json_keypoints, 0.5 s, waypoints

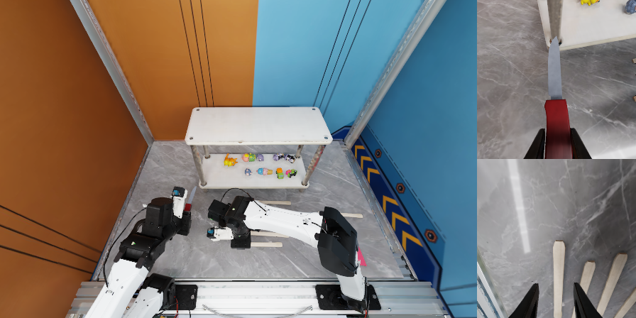R 167 51 60, -2 -3 -100, 100 0 -2, 36. L 237 255 141, 69 -14 -71, -21 -98 0, 26. Camera -53 58 797, 64 0 -77, 0 -100 -1
{"right": {"points": [169.2, 54.8, 179.9, 139.4, 51.5, 60.4, 195.0, 51.4, 59.5]}, "left": {"points": [155.2, 272.9, 226.9, 232.8, 233.2, 141.2, 242.2, 277.8, 141.2]}}

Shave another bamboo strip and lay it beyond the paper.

{"right": {"points": [169.3, 53.3, 120.4, 140.3, 51.9, 0.6, 196.7, 51.6, 0.2]}, "left": {"points": [155.2, 273.1, 226.8, 235.4, 246.0, 141.2, 239.6, 265.5, 141.2]}}
